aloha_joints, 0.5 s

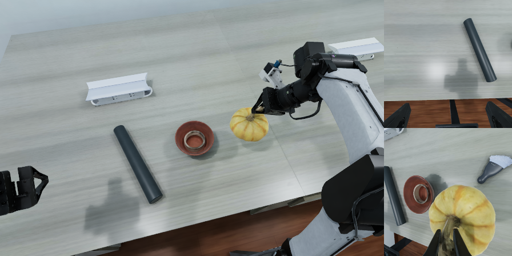R joints -17 108 103 -72 -28 -9, 408 -289 206, 33 40 -85, -1 -90 -43, 17. L joints 13 77 98 -85 7 12, 273 293 321, 47 -1 -88, -1 -100 1, 95. Camera 101 -12 701, 50 -12 -86, -23 -97 0
[0.233, 1.336, 1.717, -1.479, 0.122, 0.207, 1.00, -0.291, 1.887, 1.800, -1.259, -0.496, -0.155, 0.18]

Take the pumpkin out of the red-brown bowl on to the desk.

[0.233, 1.336, 1.717, -1.479, 0.122, 0.207, 1.00, -0.455, 1.827, 1.741, -1.160, -0.544, -0.136, 0.00]
